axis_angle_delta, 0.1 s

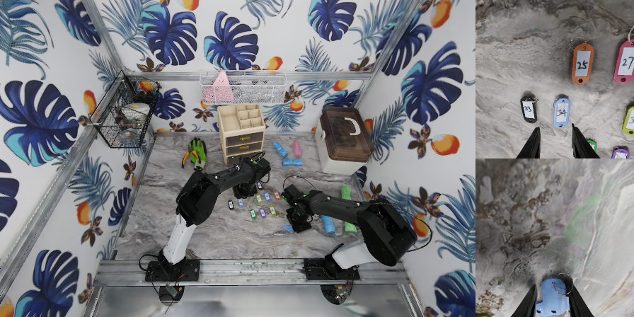R 174 -193 16, -1 0 -100, -95 -32 0, 32. L 301 41 62, 10 19 -98, 23 -96 -16, 33. Camera -131 62 892, 62 -1 -79, -1 -100 0

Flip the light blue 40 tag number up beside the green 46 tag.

right position: 0.0 0.0 0.0; gripper: 3.0
left position: 0.0 0.0 0.0; rotation: 0.36 0.91 -0.23 0.1; gripper: 3.2
